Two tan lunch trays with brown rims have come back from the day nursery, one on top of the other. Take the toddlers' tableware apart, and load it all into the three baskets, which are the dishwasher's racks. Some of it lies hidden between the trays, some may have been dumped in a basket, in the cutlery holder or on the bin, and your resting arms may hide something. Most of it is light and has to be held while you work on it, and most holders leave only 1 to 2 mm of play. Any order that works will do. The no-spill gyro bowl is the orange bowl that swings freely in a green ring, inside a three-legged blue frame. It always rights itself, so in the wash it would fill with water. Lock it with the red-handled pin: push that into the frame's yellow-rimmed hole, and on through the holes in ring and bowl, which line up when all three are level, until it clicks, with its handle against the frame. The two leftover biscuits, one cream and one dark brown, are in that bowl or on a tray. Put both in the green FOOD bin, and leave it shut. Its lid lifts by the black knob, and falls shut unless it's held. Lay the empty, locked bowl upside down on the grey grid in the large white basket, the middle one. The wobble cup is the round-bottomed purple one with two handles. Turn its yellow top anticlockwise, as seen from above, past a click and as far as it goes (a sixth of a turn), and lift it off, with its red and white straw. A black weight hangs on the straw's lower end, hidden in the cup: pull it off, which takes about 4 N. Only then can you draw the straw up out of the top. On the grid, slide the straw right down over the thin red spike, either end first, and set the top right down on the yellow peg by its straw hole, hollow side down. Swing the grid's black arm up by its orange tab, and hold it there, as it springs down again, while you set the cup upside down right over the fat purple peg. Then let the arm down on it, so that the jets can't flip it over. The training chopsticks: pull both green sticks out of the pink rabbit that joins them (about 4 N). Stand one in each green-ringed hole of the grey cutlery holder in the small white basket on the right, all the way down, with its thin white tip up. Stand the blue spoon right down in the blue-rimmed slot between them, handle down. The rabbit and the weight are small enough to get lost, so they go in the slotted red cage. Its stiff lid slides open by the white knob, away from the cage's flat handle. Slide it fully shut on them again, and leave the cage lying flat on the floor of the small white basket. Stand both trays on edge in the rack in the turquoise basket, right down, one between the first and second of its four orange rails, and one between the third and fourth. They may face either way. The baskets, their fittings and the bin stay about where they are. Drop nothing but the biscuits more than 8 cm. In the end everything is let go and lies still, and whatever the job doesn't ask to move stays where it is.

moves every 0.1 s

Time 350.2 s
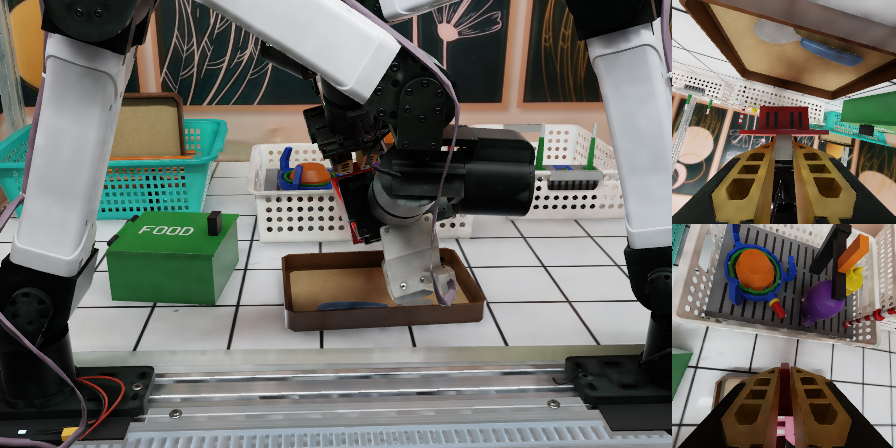C520 R506564474508582557596479518009 L514564433496552586404522483014

L496496533
L496496533
L496496533
L496496533
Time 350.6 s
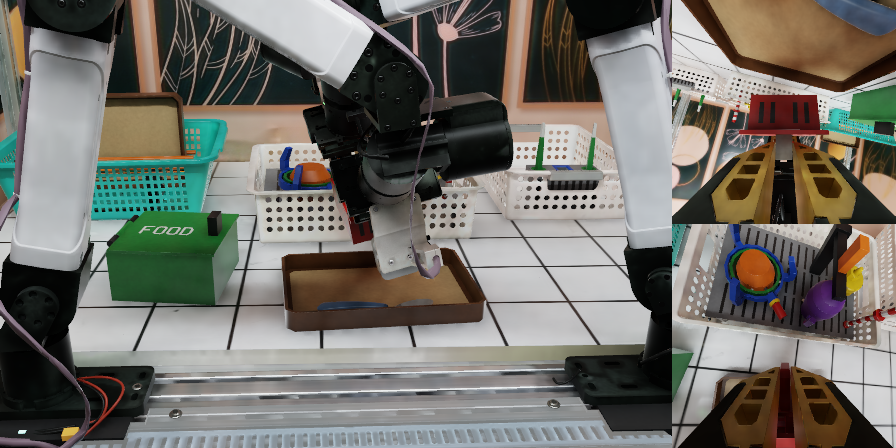C520 R505564474508582557596479518009 L512562441496551586404522483014

L496496533
L495497533500501500490
L494497532
R501502496 L495499527
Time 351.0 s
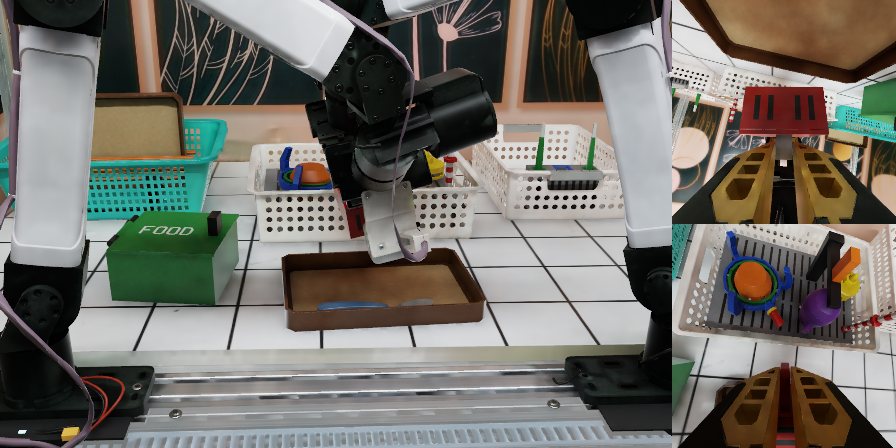C520 R506563477507580559597481515009 L510561449497552586403519485014

R500504491498498497492 L495499522
R501506487497498496492 L495500518501497497490
R500507485496498496492 L495500516501496497490
R500507485496498497492 L495500516501496498490
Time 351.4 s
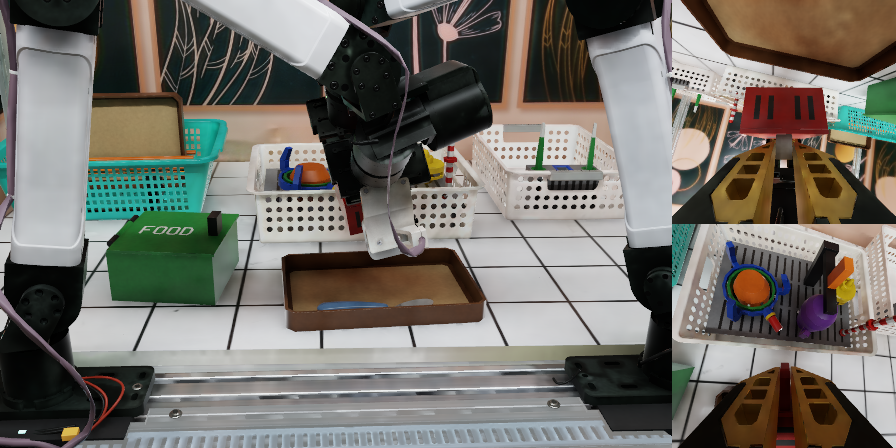C520 R506562478507579561597481514008 L510561450498552585403519486014

R500507484496497497492 L496501508501496498490
R500507484496497497492 L497502502501496498490
R500507484495497497492 L498502498501496498490
R500507484495498497492 L499503496501496497490
R501507486496498497492 L500503495501497498490
R502507489496499497492 L501503495501497498490
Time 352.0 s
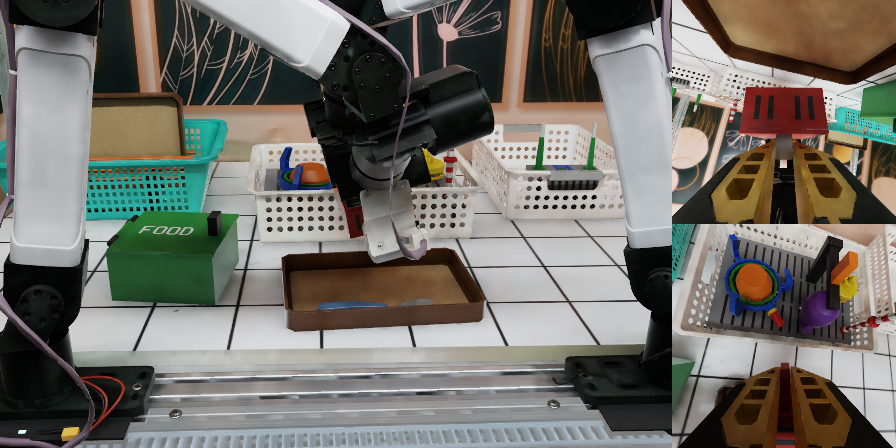C520 R505563476507580560597480515009 L510561448498553585403521485014

R502506492497499498492 L502503495502498499490
R502505494497499498492 L503503494
R502505497 L504503494
R502504499 L503503496
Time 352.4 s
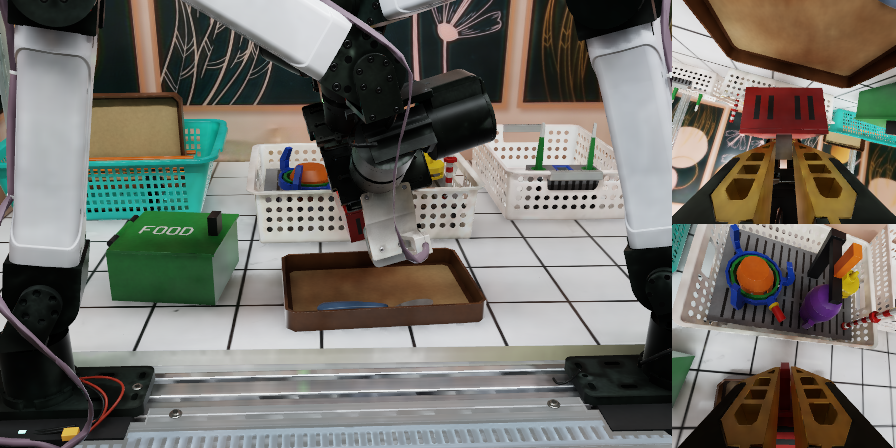C520 R505563474508581559596478517009 L510561446498553585404522484014

R502503500 L503503499
R502503502 L503502500
R502502503 L502502501502498501490
R501502503 L502501501
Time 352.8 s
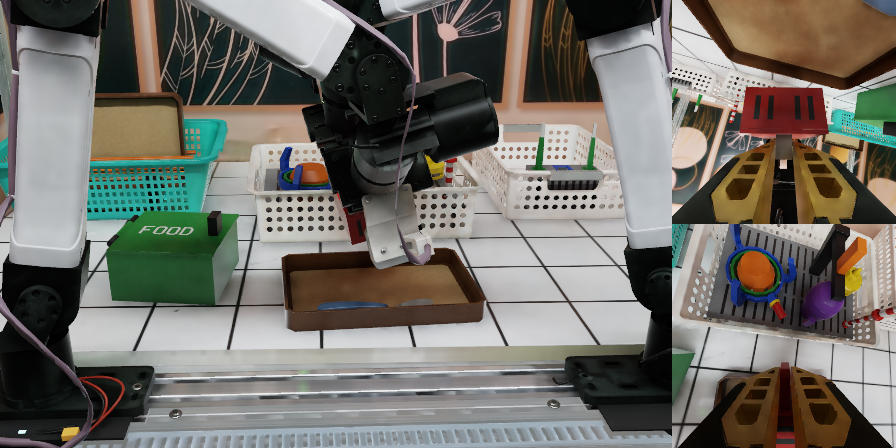C520 R505564473508581558596479517008 L510562445498553584404522483014

R500501502 L502501501503499501490
R501501502 L502501502
R500501502 L501501502
R500501502 L501500502
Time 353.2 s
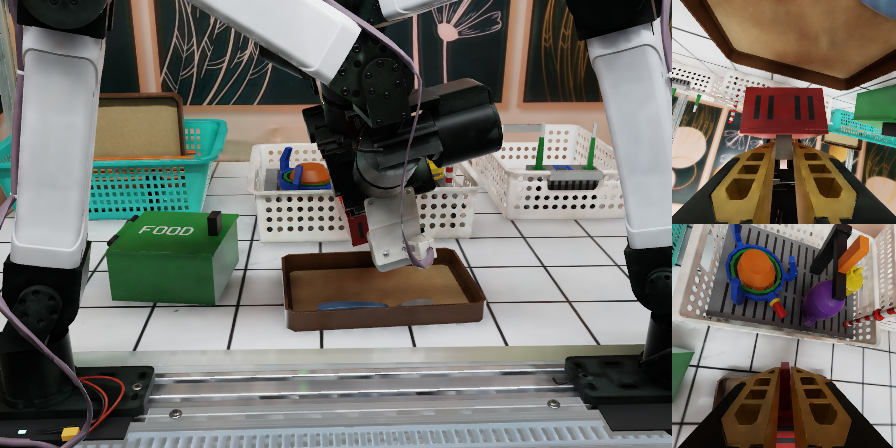C520 R505564473508582557596478518008 L511562445497553585404522483014

R500500502 L501499502
R500500502 L501499502
R500500502
hold
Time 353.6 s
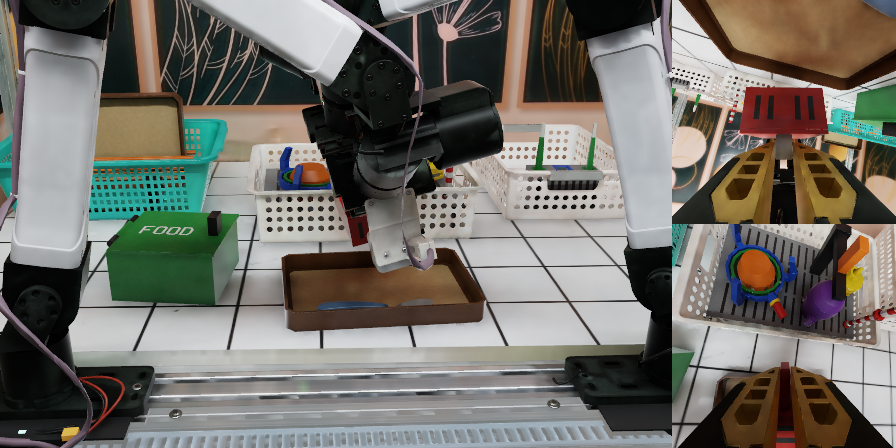C520 R505564473508582557596479518009 L511562445496552585404522483014

hold
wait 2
L500499500500500500517
L500499500500500500517
L500499500500500500514
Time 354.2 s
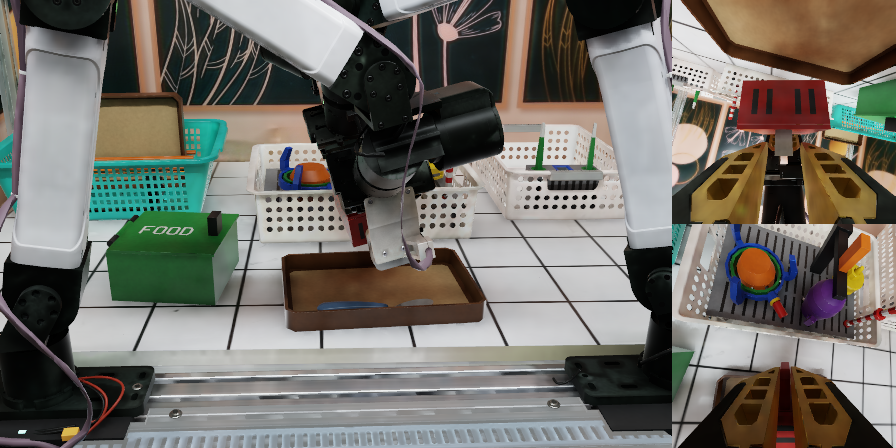C520 R505564473508582557596479518009 L510561446495549587404521483029

R500499502 L501503498497500499500
R500499502 L502505497496501498500
R500499502 L502505497496501498500
R500499502 L501502492496500499500
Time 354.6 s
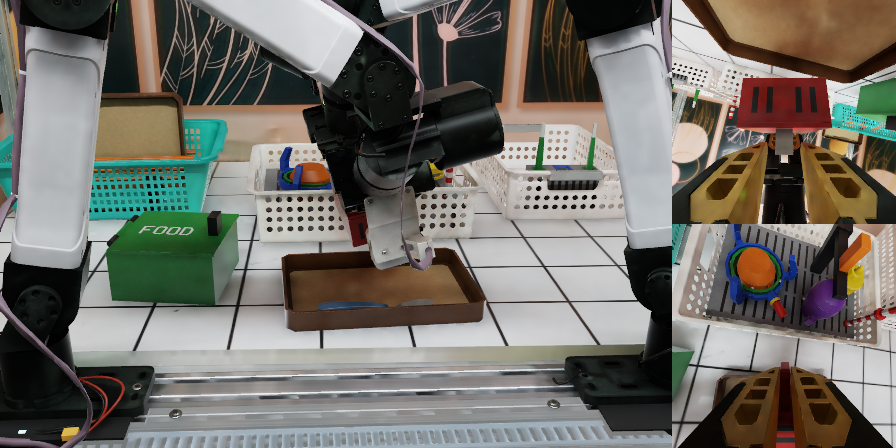C520 R505564473508582557596479518009 L510561446495549587404521483029

R500499502 L501499487496500499500
R500499502 L500496485497500499500
L498498486497500500500
L497497484497500501500
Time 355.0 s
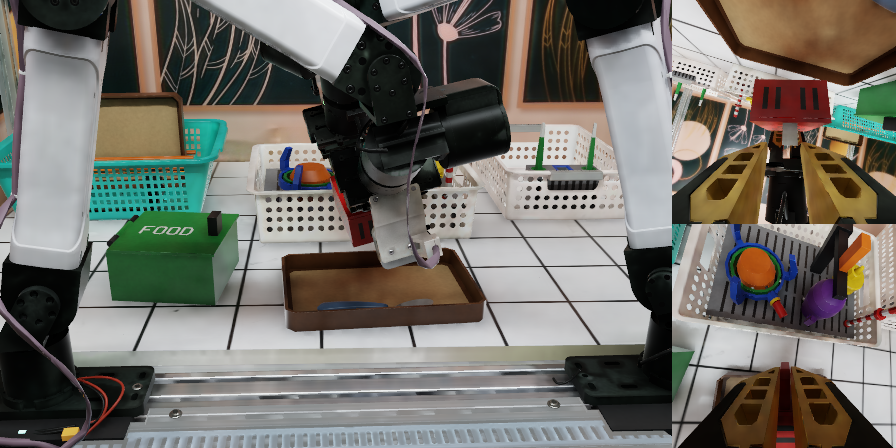C520 R505564473508582557596479518009 L512560443497549587404523484029

L497494483497499501500
L498494485
L496498490497499501500
L493504495497499503500
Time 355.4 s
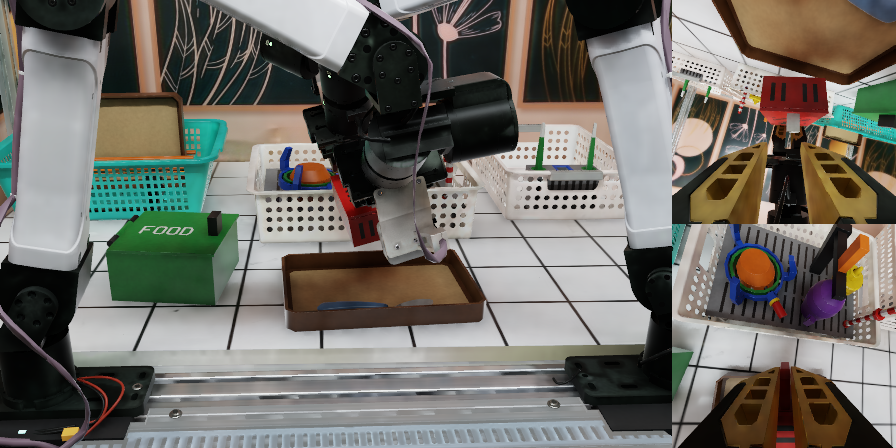C520 R506564473508582557596478518009 L513557440499549587404525484029

L493505496497499503500
L494505496498499503500
L494504496498499503500
L495504497498500503500
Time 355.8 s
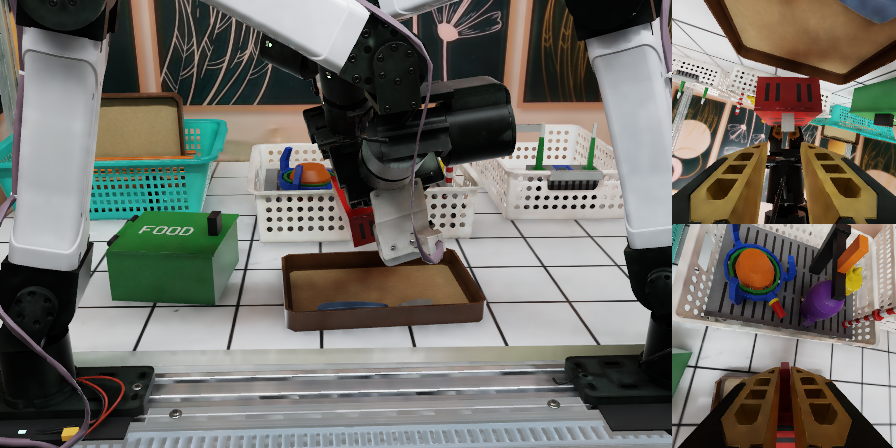C520 R506564474508582557596478518009 L512558440497550586404523483029

L497503497
L499501498
hold
hold
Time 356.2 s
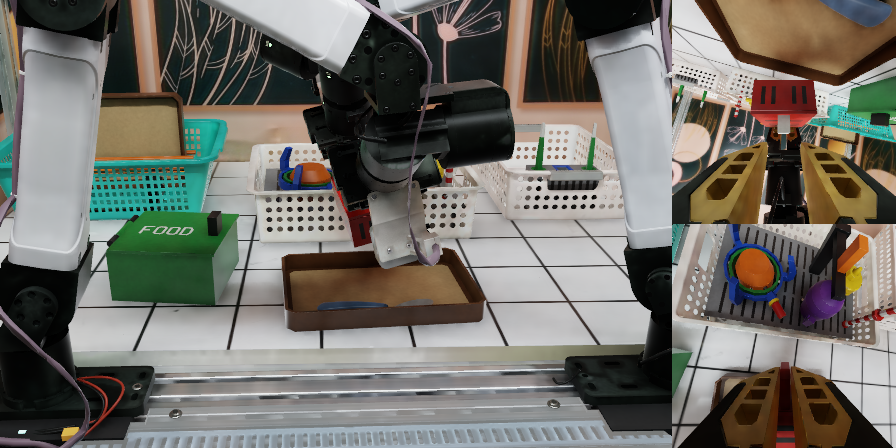C520 R506564474508582557596478518009 L511558439496551586404521483029

hold
hold
R512492515500505502492 L496510498489492490500
R524484529500509503492 L492519496478485481500
R535472542500512506492 L489526495468476473500
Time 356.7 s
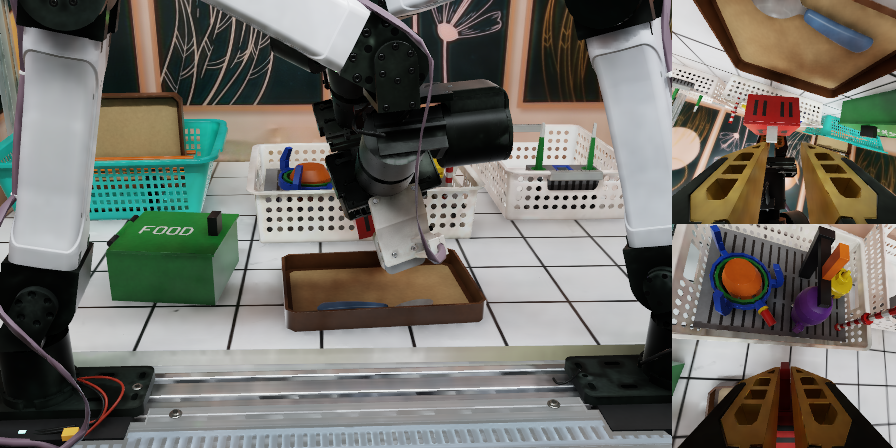C520 R511562480511581557597479511009 L510562438496561579407527474029

R539465546499511507492 L486528495464469470500
R539462543498508510492 L486525492463464469500
R537461540497506511492 L488523488463461469500
R537462538498505514492 L489521485464458470500
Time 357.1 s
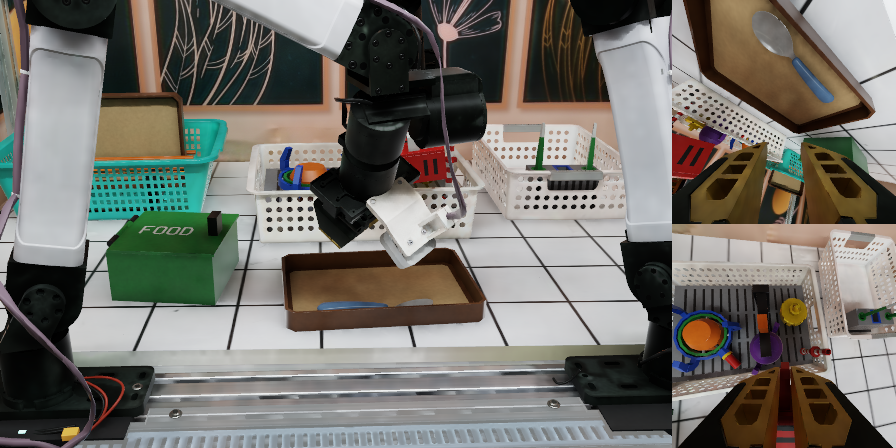C520 R525553495515581556599485496009 L505572438491583555427532439029

R535462539499504516492 L490519484464455472500
R534469542500504518492 L491517483466454475500
R532473545502504519492 L491517483466453479500
R530480551504504520492 L492515484471461484500
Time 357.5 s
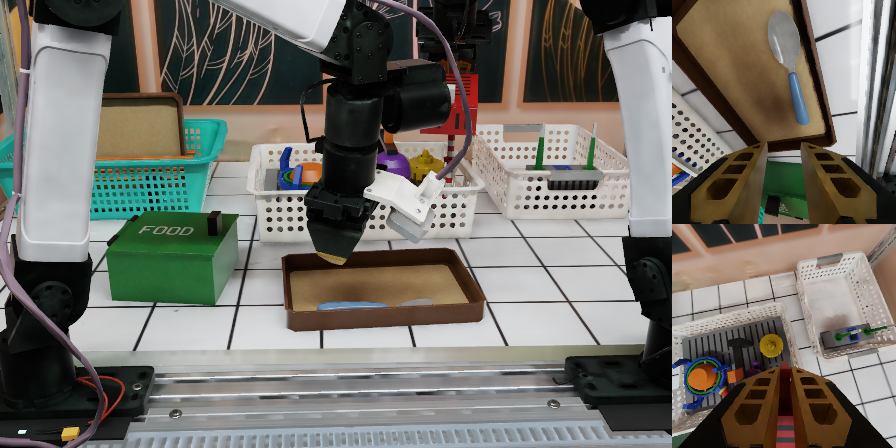C520 R544540513510581558598501481009 L501579437496598519475517405029

R527485554506504521492 L492514485476468489500
R525487559510503521492 L494510486483480493500
R523485565515503521492 L497507488489488496500
R522484569518500517492 L498505491492494498500
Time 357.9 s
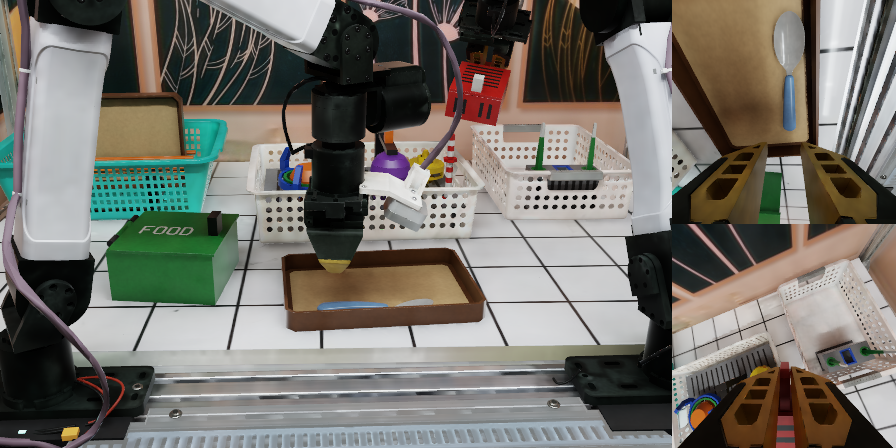C520 R558540527507581559595514471009 L500581435500600506494506400029

R521483573521497514492 L497504494494496499500
R524486572522489506492 L496504495495497499500
R527489570522482498492 L496504497496497499500
R528494559518473486492 L496504498497498500500
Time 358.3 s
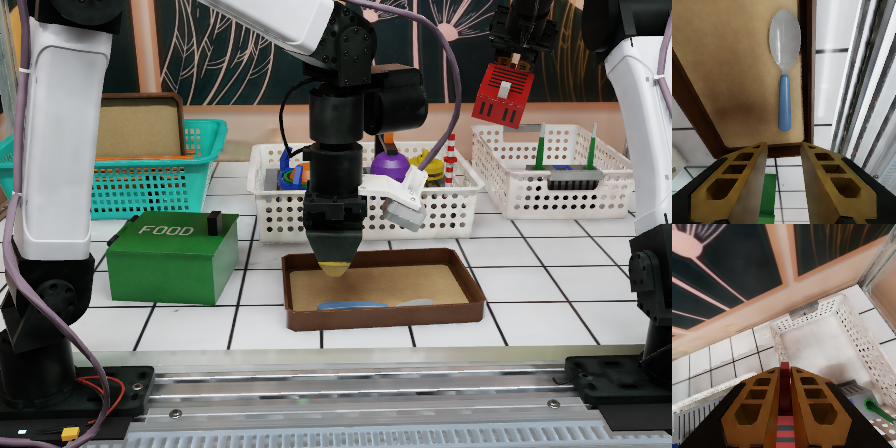C520 R575544548504573568595519474009 L499581433500600502497502400029

R528497550516466477492 L498502499
R518501536511469480492
R509504527508475486492
R499510523505482493492
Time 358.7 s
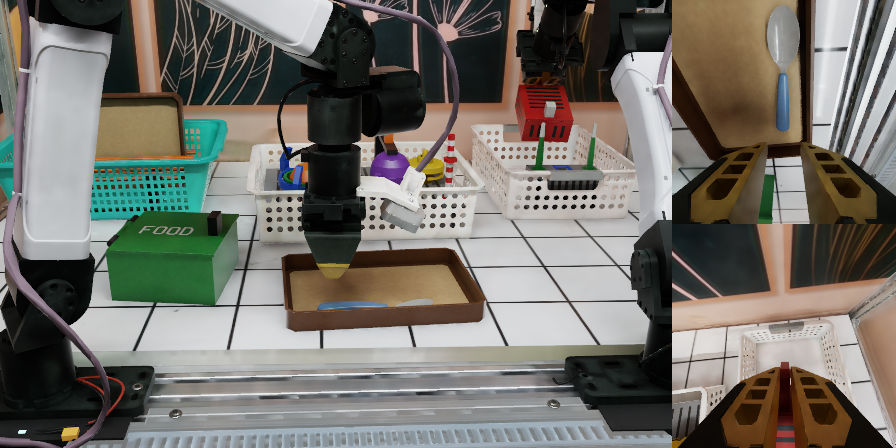C520 R586553556504573568600500494009 L499582433501600500498500400029

R493516521504486498492
R491520520502490501492
R492521518501492503492
R492517517502494504492
